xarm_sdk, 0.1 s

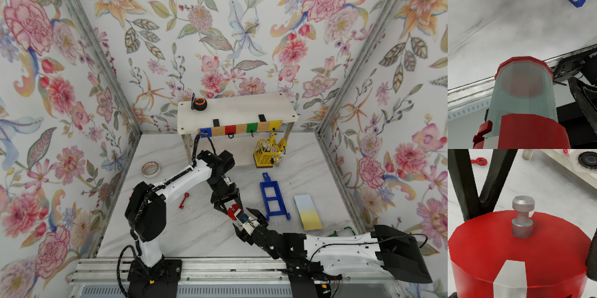R 163 -34 118, 72 54 -44, 68 -69 27, 77. L 182 0 160, -45 -48 -75, 17 -87 46, 61. Camera -110 31 878, 64 1 -77, 0 -100 -1
right.set_servo_cartesian([162.8, -33.6, 118.4, 148.8, -58.8, 72.0])
right.set_gripper_position(710)
left.set_servo_cartesian([181.7, 0.3, 160.1, 148.8, 28.2, -5.1])
left.set_gripper_position(562)

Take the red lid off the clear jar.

right.set_servo_cartesian([159.8, -35.7, 110.0, 149.3, -57.8, 72.9])
right.set_gripper_position(720)
left.set_gripper_position(189)
